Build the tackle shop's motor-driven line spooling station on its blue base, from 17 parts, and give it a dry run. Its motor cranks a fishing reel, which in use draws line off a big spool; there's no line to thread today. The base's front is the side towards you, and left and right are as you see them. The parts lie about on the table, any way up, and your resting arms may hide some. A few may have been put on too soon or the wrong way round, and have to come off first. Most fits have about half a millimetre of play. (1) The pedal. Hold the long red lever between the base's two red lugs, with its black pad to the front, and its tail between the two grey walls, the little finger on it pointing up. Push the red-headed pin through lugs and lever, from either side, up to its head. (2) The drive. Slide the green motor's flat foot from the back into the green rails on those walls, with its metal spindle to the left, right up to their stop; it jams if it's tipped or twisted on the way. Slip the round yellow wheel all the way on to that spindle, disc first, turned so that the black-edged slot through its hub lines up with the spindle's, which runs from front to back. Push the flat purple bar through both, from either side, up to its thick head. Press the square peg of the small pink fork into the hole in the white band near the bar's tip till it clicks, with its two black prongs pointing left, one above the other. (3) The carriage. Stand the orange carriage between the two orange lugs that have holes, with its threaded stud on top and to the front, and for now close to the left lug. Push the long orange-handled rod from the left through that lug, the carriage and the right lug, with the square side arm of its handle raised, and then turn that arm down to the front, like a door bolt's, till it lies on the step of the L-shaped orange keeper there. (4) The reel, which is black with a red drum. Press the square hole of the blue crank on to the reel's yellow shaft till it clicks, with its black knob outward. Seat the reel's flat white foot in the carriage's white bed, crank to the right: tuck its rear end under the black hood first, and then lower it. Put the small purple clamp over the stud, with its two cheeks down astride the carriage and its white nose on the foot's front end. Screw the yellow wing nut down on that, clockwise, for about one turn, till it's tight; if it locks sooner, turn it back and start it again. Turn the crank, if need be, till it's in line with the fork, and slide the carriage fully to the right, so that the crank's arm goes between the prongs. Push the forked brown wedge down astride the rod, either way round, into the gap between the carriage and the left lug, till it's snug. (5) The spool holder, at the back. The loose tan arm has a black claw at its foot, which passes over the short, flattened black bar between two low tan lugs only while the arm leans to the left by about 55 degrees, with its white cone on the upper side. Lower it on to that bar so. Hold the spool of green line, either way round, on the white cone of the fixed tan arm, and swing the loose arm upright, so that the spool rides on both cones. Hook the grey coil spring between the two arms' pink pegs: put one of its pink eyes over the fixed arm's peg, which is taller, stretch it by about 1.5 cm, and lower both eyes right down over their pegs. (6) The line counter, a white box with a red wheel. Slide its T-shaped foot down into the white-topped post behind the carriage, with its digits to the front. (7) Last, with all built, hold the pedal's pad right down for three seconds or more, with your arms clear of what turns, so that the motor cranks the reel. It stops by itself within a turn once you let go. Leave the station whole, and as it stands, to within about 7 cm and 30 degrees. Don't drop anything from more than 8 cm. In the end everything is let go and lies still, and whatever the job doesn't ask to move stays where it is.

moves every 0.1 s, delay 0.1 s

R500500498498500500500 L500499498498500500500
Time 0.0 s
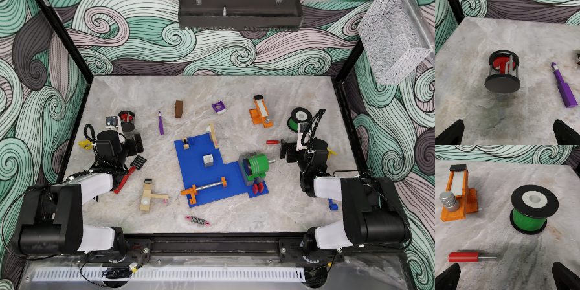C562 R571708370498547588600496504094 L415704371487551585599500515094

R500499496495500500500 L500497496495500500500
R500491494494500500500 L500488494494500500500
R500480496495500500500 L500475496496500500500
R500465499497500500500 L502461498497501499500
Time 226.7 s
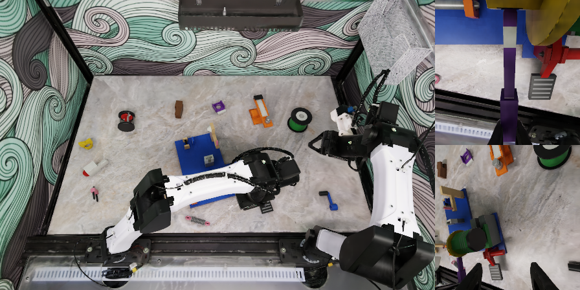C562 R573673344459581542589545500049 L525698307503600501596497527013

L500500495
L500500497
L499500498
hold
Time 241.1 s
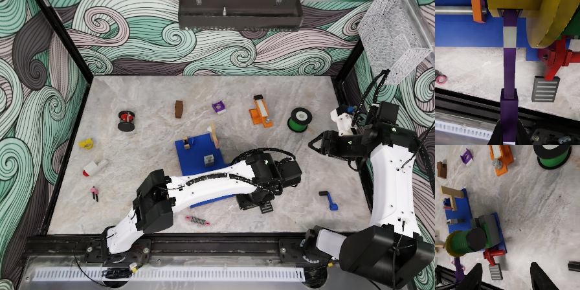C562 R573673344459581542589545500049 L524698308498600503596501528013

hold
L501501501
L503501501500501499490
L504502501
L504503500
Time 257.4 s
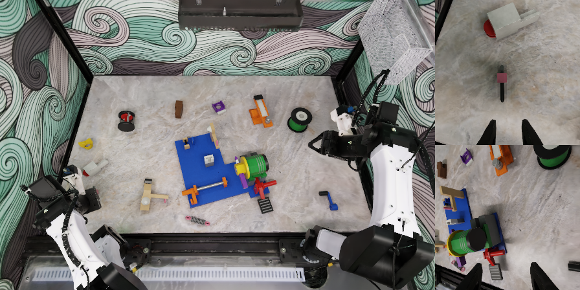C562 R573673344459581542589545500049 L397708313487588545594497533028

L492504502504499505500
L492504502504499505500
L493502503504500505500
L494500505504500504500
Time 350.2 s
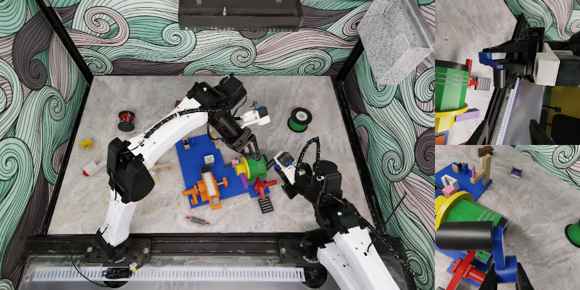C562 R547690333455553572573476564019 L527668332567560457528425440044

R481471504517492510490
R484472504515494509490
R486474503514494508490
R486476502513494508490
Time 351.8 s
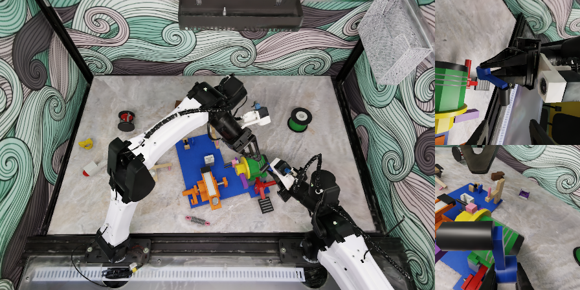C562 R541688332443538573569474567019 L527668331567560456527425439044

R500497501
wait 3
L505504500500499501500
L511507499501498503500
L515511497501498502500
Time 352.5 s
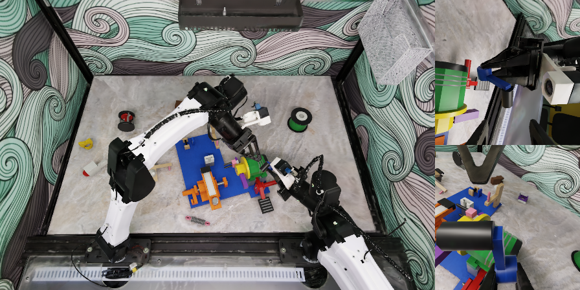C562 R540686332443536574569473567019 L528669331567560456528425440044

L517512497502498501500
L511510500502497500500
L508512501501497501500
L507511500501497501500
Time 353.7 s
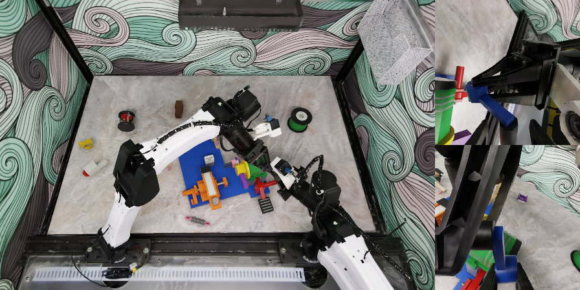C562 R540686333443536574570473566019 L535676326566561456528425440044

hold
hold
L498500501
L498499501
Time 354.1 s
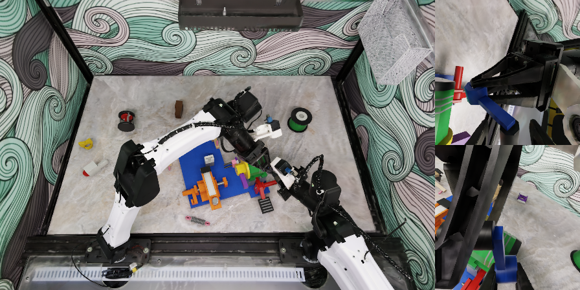C562 R540686333443536574570473567019 L536677326566561456529425440044

L498497501
L499493501
L499492500
L499493500
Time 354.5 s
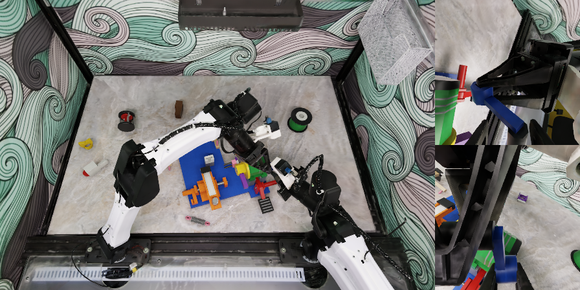C562 R540686333443536574569473567019 L536678326565562457531426440044

L499495499
hold
hold
hold
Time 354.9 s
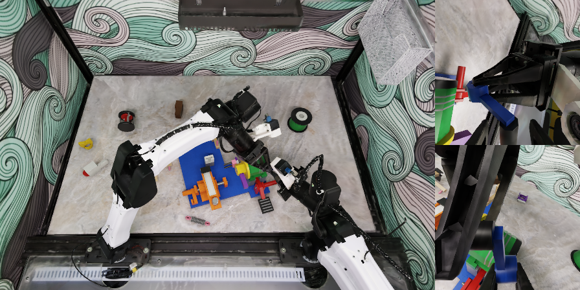C562 R540686333443536574569473567019 L535676326566562458530426439044

L500501500500501501460
L500501500500501501460
L500501500500501501477
L500501500499501501486
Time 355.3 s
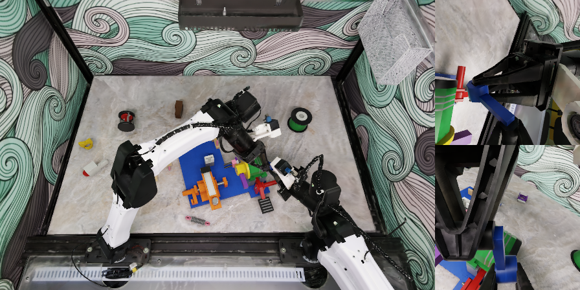C562 R540686333443536574569473567019 L535676326566562457530426439015

L500502500499501501486
L500503500499501501486
R500503499 L501504500
R500504499 L501505500
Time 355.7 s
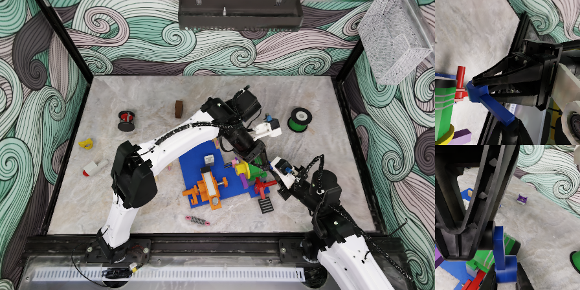C562 R540685333443535574570473566019 L535675326566562458529427438015

R500504499 L501505500
R500504499 L500505500
R500504499 L501505499
R500503499 L500505499
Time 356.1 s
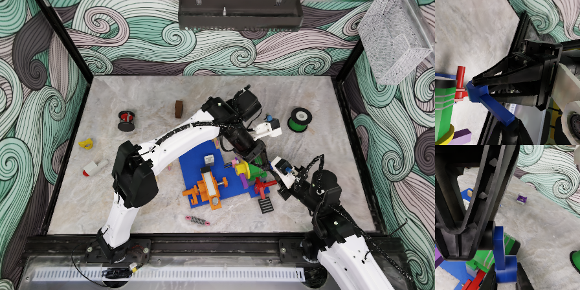C562 R540685333443535574570473566019 L535675326566562457529427439015

R500503500 L500504499
R499502500 L500503500
L500503500
L500503500
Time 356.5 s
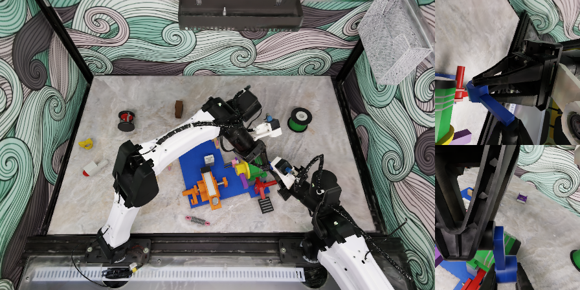C562 R540686333444536574570473566019 L535676326566562457529426439015

hold
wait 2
R500500500500500500516
R501500500500500500516
R501500500500500500514
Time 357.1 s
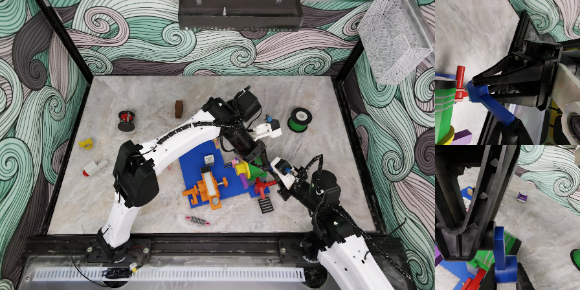C562 R540686332444536574570473566026 L535676326565562456529426439015

hold
L501497501
L501496501
L497493503498497502490
L493490505495494504490
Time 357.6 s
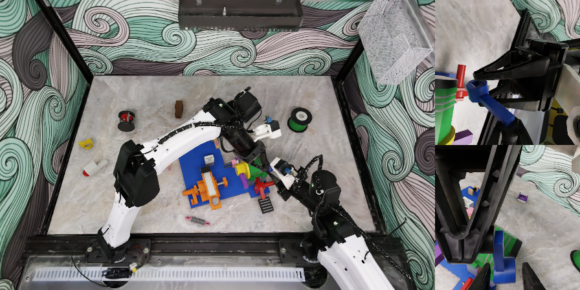C562 R540686332443536574569472567033 L535677326565562456530426440015

L489487507492492506490
L488485508491490507490
L483479515489486508490
L478474520487482509490
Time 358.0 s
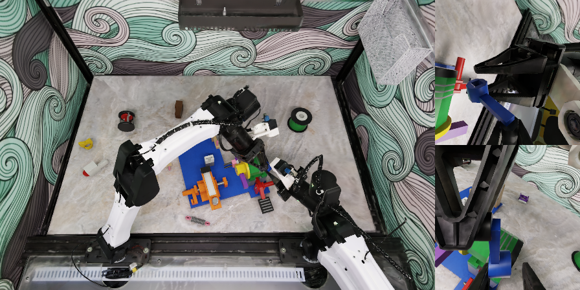C562 R540686332442536573569473567033 L533674326564563456537424447015

L475473523486480509490
L474474524486479509490
L474479521486479508490
L475480520486479507490
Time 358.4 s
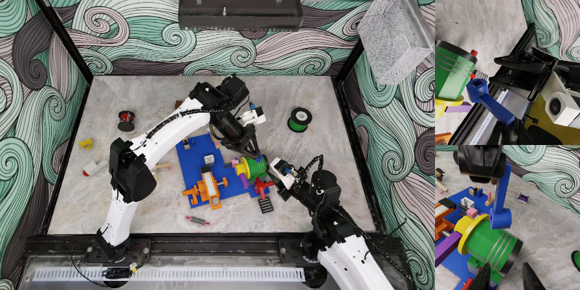C562 R540686332443536574569473567033 L526669335567563460554423468015

L474484518487480507490
L472485516487480507490
L471486514487479507490
L470486513486479506490
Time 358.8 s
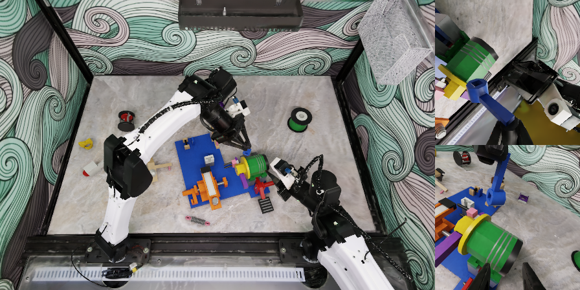C562 R540686332443536574569473567033 L520669340568564464564424488015

R503503495497500499500 L470487512487479506490
R505506489495499499500 L471487513487479505490
R508503482494498499500 L471488513487479505490
R508500477494496500500 L472488512488479505490
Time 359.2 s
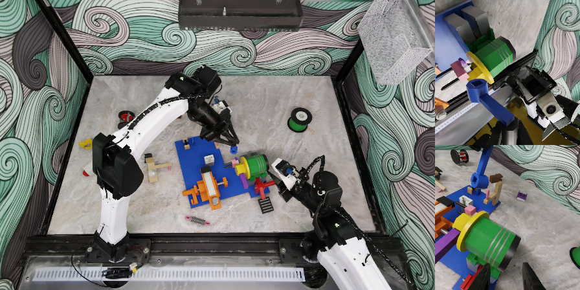C562 R543687331445537574571474566033 L511670345569564468571432517015

R501483481493495504500 L472489511488479505490
R493467486492494508500 L473489510488479504490
R489467491494494507500 L480488507492484503490
R480470497489493509506 L480489507492485503490
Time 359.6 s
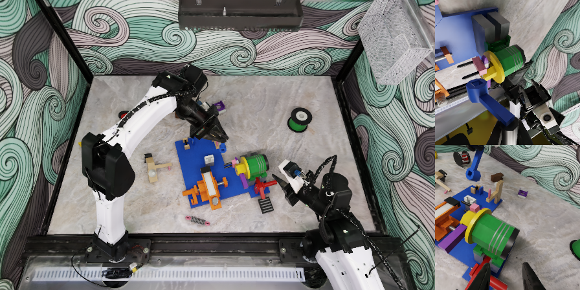C562 R544680328442538572571480567033 L504671348571565472570440539015

R473476501483492510506 L478490507491484503490
R474480501484493509500 L480491505493486502490
R471477505486493509506 L478490505492485503490
R467475506486493510506 L478489505492485502490
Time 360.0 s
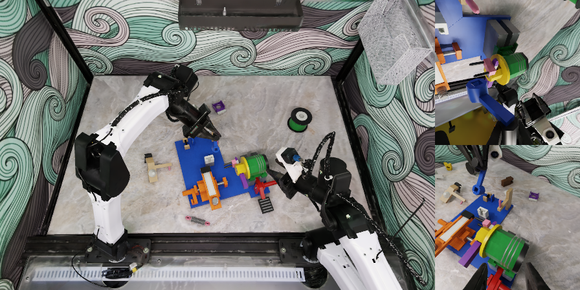C562 R538676329437544564569494572040 L499673350572565475567447552015

R469475507488494509500 L481489504493486502490
R465477510487494508506 L479491503492485502490
R462478511488494508506 L479491503492485503490
R462475511490494508500 L480491503492486502490
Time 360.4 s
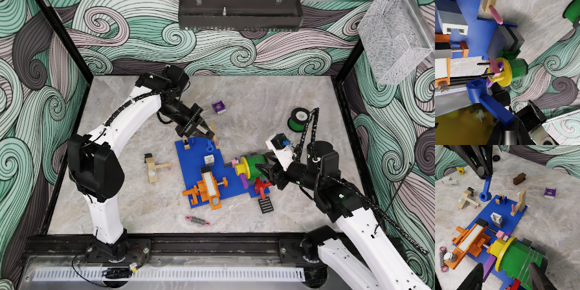C562 R528672333431551551565513575050 L494673351573565478560456567015

R459477513490495508500 L479491503492485502490
R457484512488495507500 L479492502491485502490
R454484512489494507500 L479492501491485503490
R453486512489495506500 L480492501491485502490
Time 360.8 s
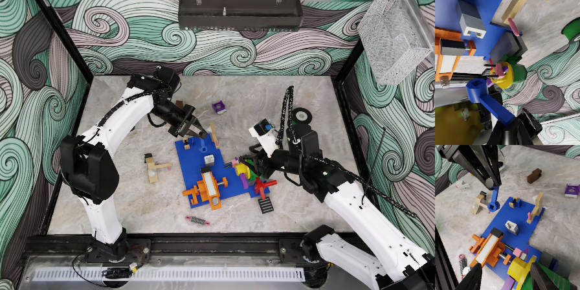C562 R516671337427555540561527574050 L489674353573565481552465578015

R452489511489495506500 L479493500491485502490
R451491509489495506500 L479493500491485502490
R451495507490495505500 L479493500490485502490
R451498504490495504500 L479493500490485502490
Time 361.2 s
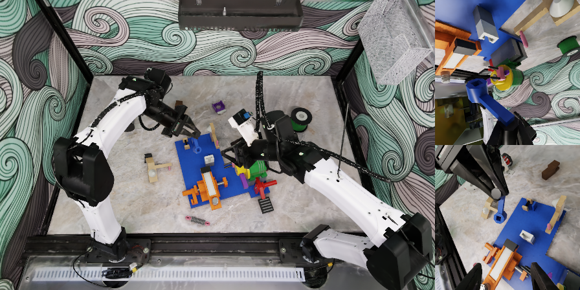C562 R504672340425559531559537572050 L484675354574565484543473586015

R451499503491495504500 L480494499490485502490
R451501502491495503500 L478495497489483502490
R452503501492495503500 L478495497489483502490
R459501500493496503500 L480494497490485502490
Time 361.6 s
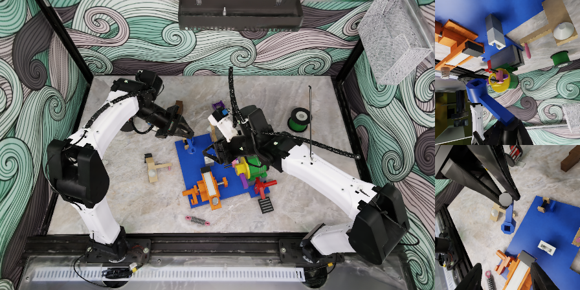C562 R489676342424562520556547568050 L478677354575565488529485595015

R465501498495496503500 L481494498490485502490
R469500497496495503500 L482495497490486502490
R471499497498495502500 L482496496491486502490
R475498497499495502500 L485494496493489501490
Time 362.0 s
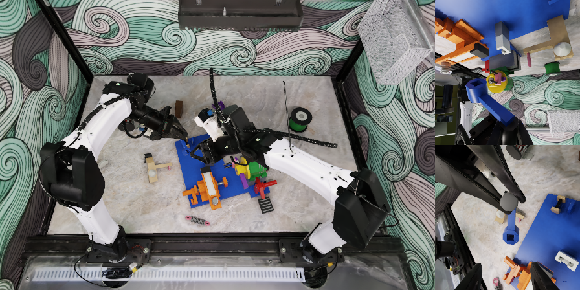C562 R482680342424564515556550566050 L474678354575566490518494598015

R482495497500496503500 L486494496493489501490
R487493498501496503500 L486494496494489501490
R489491498501497503500 L486495496493489501490
R490492498501497503500 L487494496494490501490
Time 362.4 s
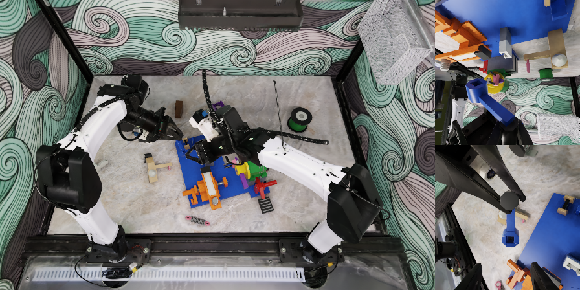C562 R479681341425564513555551566050 L470679354575566493508502600015

R490492498501496503500 L488494496495491501490
R490492498502496503500 L488495495495492501490
R491493498501496502500 L487495494496492501490
R493496497501497502500 L489494495497494501490
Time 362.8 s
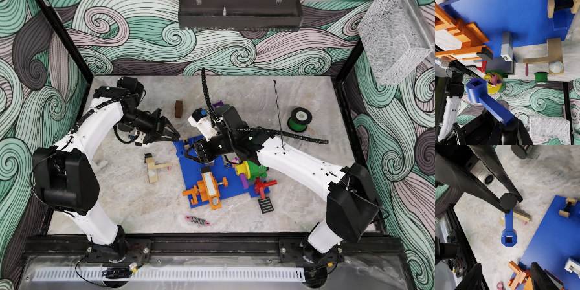C562 R478679341423563513554552566050 L468679354575566494503506600015

R497499498 L492494495498495501490
L494493496499497501490
R501502499 L495493496499497501490
R501502500 L495493496
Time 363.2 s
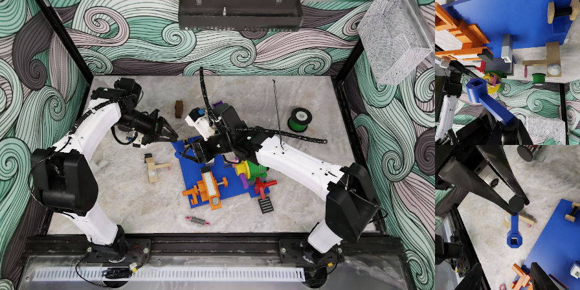C562 R476678341422562512552552568050 L467680353575566495501507600015

R501502500 L495493496
R501502500 L495493496
R501502500 L497496496
R501502500 L498500497
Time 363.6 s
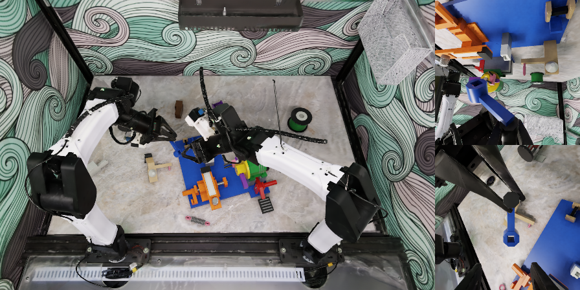C562 R476678341422561512551552568050 L466678353575566497499506600015

R501502500 L500501498
R501502500
R501502500
R501502500
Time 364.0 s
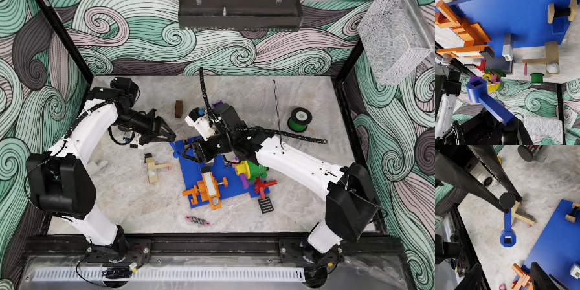C562 R476678341422562512551552568050 L466678353575566497498508600015

R501502500
R501502500
R501502500
R501502500
R501502500
R501502500
R501502499
R501502499
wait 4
R497501501
R494503502
R492504503
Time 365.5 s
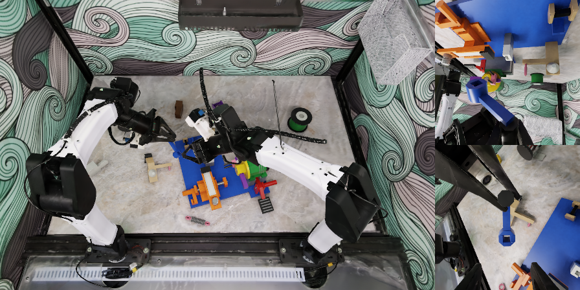C562 R476679341422562511552552568050 L466678352575566496498508600015

R490504504501499500500
R486502504
R483501506502500502500
R481498506503501503500
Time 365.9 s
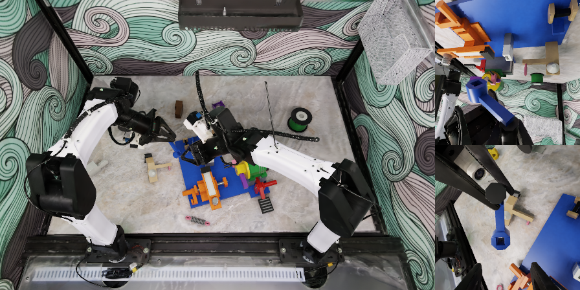C562 R474684341424564509552552567050 L466678352575566496498508600015

R481495508504501503500
R484491508504502503500
R485490508503502503500
R486491508503502503500
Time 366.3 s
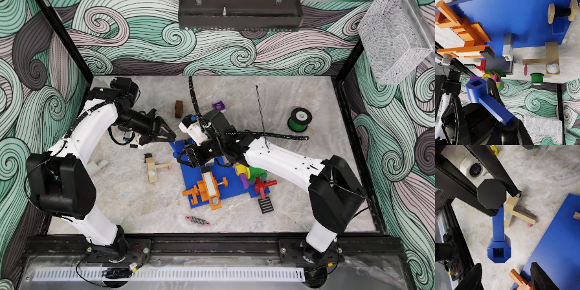C562 R471687341424564509552552568050 L466678352575566496498508600015

R487491507503501503500
R488492507503501503500
R489491506502501502500
R489490506502501502500
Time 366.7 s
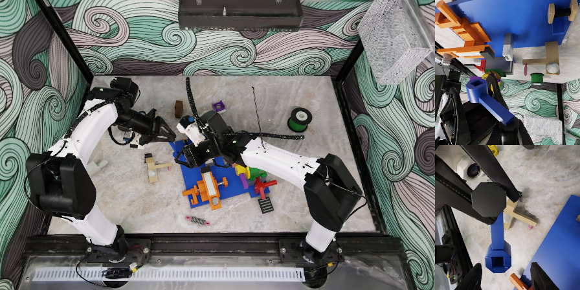C562 R469689341424564509552552568050 L466678352575566496498508600015

R489490506502501502500
R492490505502501502500
R493490505502501502500
R493489505503502502500
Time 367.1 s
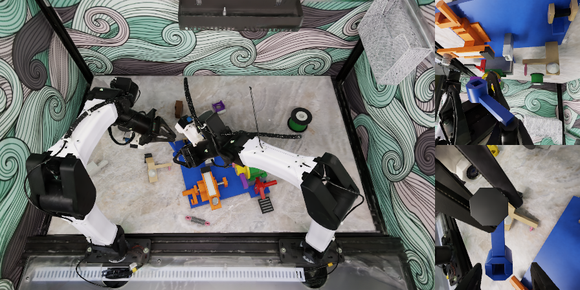C562 R468689341424564509552552568050 L466678352575566496498508600015

R493489505502502502500
R494489505502501503500
R495490505502501502500
R497493504
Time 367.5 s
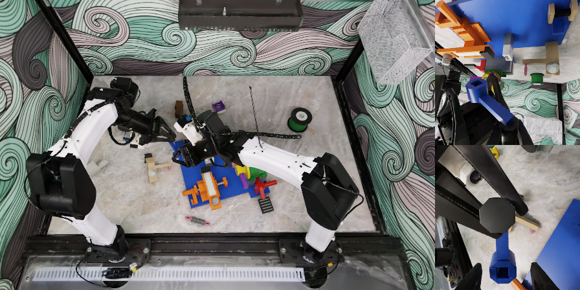C562 R467687342423563510552552568050 L466678352575566496498508600015

R498497502
hold
hold
R500501499500500500460
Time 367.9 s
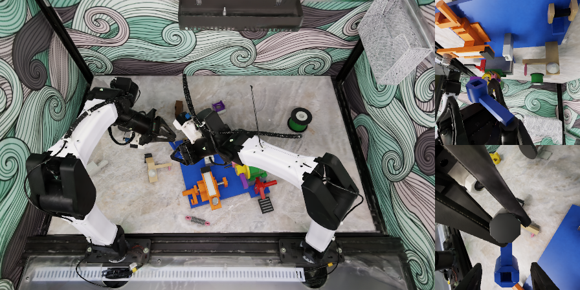C562 R466686343423562511552552568050 L466678353575566497498508600015

R500501499500500500460
R501501499500500500469
R500500499500500500480
R501500499500500500480
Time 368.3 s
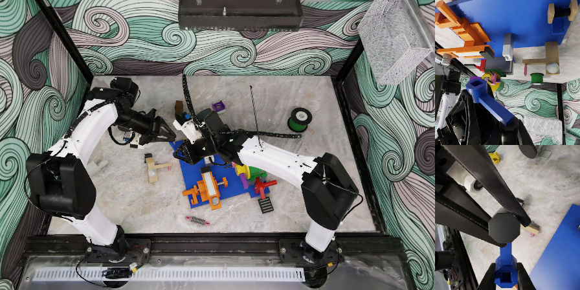C562 R466686343423563511552552568021 L466678353575566497498508600015

R501500499500500500480
R500500499 L500500500500500500516
L500500500500500500516
L500500500500500500514
hold
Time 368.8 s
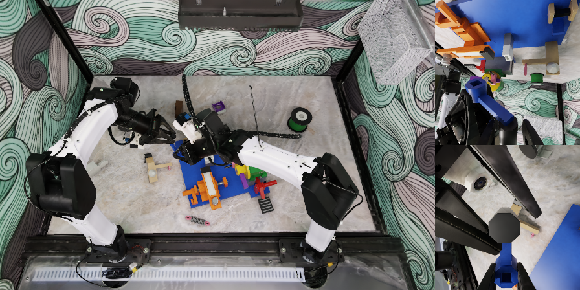C562 R466686342423563511552552568021 L466678353575566497498508600030

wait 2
R511493498493502504490
R521485496486503508490
R531477491481504512490
R538465491480505515490
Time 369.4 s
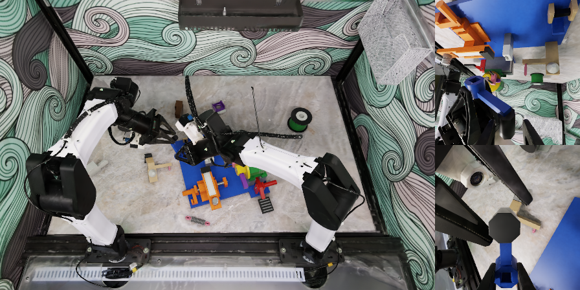C562 R469687342422562508552558563021 L466678353575566497498508600030

R529464490485503514490
R527465486485501514490 L495496497499501500500
R529470483483501513490 L490492494498502500500
R527479484485501510490 L489491493497502500500
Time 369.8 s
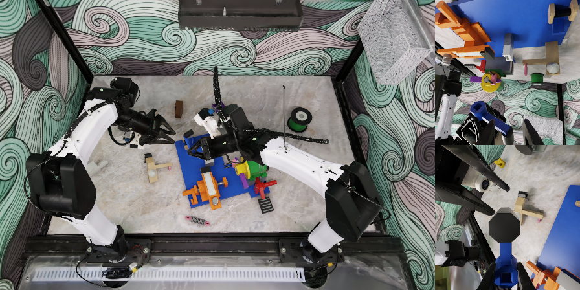C562 R480678340415552505548574547021 L465678352574567495499509600030

R530477483484501511490 L483485493501504502500
R531476479483500512490 L478482492505505503500
R528480481485500511490 L480483492506505503500
R524480482487499510490 L482490485506506506519
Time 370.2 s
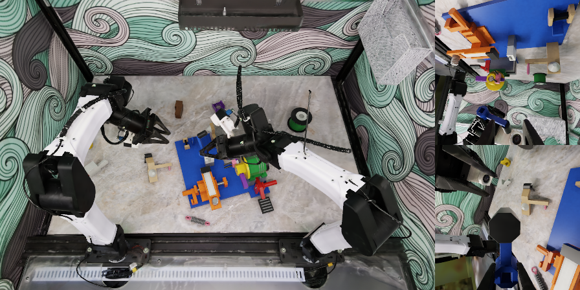C562 R489674338411546502544583535021 L461675351574567494501507600030

R520483482488498510490 L486495477507508507519
R522485481488499509490 L486496472509510509510
R524486481488499509490 L485497469509510510500
R526484478488499510490 L484501463510512511520
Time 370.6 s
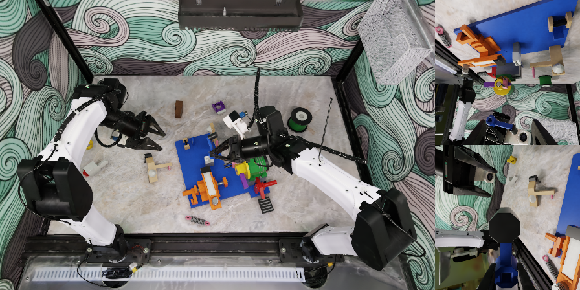C562 R497670334407538500537590523021 L457675345569572493510500600048

R528484476487499511490 L484505457511515512520
R523487479489499509490 L486505462509513510510
R522490481491499508490 L485507465511515511519
R521492483492500507490 L484511467513516511519
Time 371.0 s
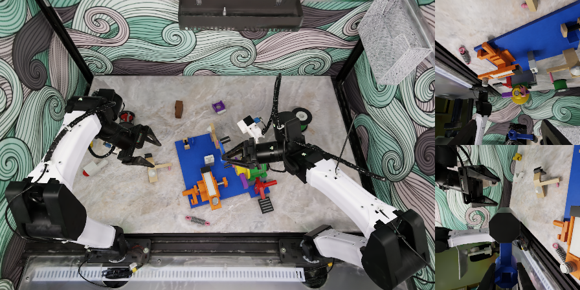C562 R504666329405530499530595513021 L453677335561579493522492597076

R517496486494499505490 L485514475513515511513
R510496489496498504490 L487512487515513509500
R504497492497497502490 L489511499515512508500
R503500493497498502490 L489512503515511507500
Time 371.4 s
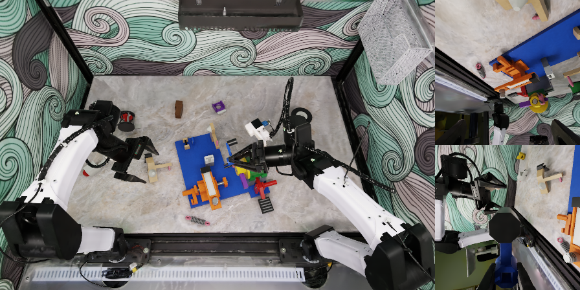C562 R508665327404527500527596510021 L450682328554584493534485593089

R503500494497498501490 L488515512519512508500
R503500494498498501490 L485519520523512509500
R503499495 L485521532527513510500
R502500495 L484521541528512511500
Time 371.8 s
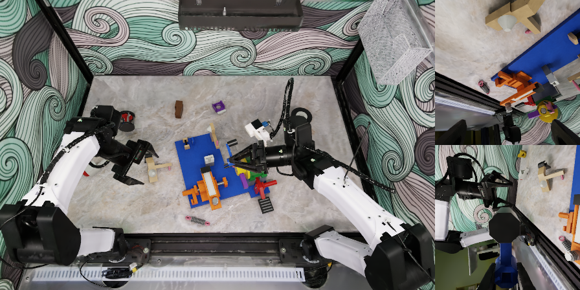C562 R508665327403526499526596509021 L447688330549587499544476586089

R501501496 L487512537524509509500
R501503498 L485513539523509509500
R500503499 L483516542524509510500
R500502500 L485514534519507509500
